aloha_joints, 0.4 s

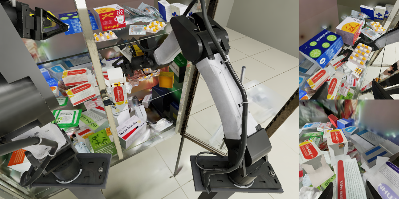R joints 30 141 90 24 -54 -23, 435 177 71, 5 97 -25, 100 -5 1, 47. L joints 45 62 73 -80 63 65, 233 251 329, 74 -51 -43, -56 -83 3, 65. Camera -186 2 482, 72 2 -70, 2 -100 0
[0.777, 1.086, 1.278, -1.404, 1.092, 1.136, 0.71, 0.517, 2.460, 1.564, 0.425, -0.946, -0.399, 0.51]

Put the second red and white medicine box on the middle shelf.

[0.777, 1.086, 1.278, -1.404, 1.092, 1.136, 0.71, 0.528, 2.467, 1.599, 0.364, -0.903, -0.446, 0.77]
